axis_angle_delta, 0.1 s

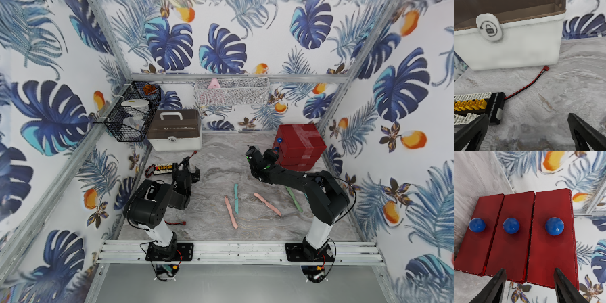R 423 -193 167, 75 -62 -22, 12 -20 97, 53. L 391 279 78, 94 16 -31, 11 -98 -15, 93. Camera -127 56 862, 63 0 -77, 0 -100 0

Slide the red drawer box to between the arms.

right position: 2.8 -0.1 2.1; rotation: -0.86 -0.47 -0.21 9.4; gripper: 5.2
left position: 0.0 0.0 0.0
